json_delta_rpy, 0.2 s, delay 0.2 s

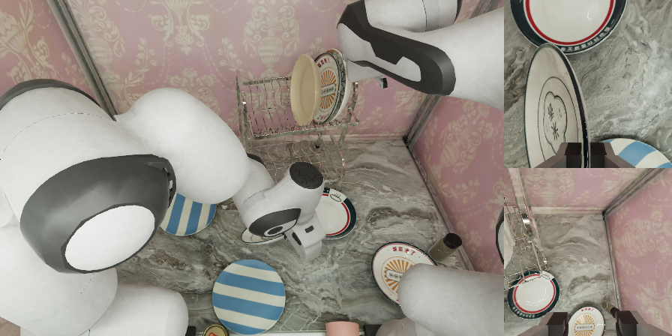R 469 -261 474, 4 -36 -93, -11 -93 35, 34. L 259 -21 137, 7 6 -100, -86 -50 -9, 6. Camera -122 68 871, 64 0 -77, 0 -100 -1

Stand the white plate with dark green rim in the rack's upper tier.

{"right": {"position": {"x": -10.1, "y": -10.6, "z": -25.6}, "rotation": {"roll": 2.9, "pitch": 0.2, "yaw": -1.4}, "grip": 0.47}, "left": {"position": {"x": 0.3, "y": 0.6, "z": 5.3}, "rotation": {"roll": -0.6, "pitch": 1.0, "yaw": -0.1}, "grip": 0.00}}
